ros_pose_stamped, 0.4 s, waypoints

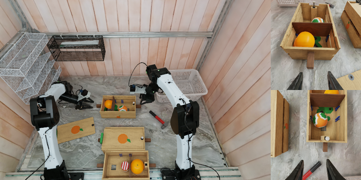R 382 -110 171, -2 47 -88, 100 0 -2, 41. L 415 215 86, -4 -86 -51, -100 2 4, 41. Camera -119 -62 882, 63 -1 -77, -2 -100 0
right_pose: {position: {x: 0.3822, y: -0.1099, z: 0.1710}, orientation: {x: -0.688, y: -0.685, z: -0.162, w: 0.178}}
right_gripper: {position: 0.0412}
left_pose: {position: {x: 0.4155, y: 0.2149, z: 0.0857}, orientation: {x: 0.615, y: -0.614, z: 0.332, w: 0.367}}
left_gripper: {position: 0.0407}

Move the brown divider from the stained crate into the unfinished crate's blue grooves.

right_pose: {position: {x: 0.2725, y: -0.1484, z: 0.2023}, orientation: {x: -0.696, y: -0.683, z: -0.164, w: 0.151}}
right_gripper: {position: 0.0416}
left_pose: {position: {x: 0.3365, y: 0.1953, z: 0.1765}, orientation: {x: 0.624, y: -0.638, z: 0.302, w: 0.335}}
left_gripper: {position: 0.0419}
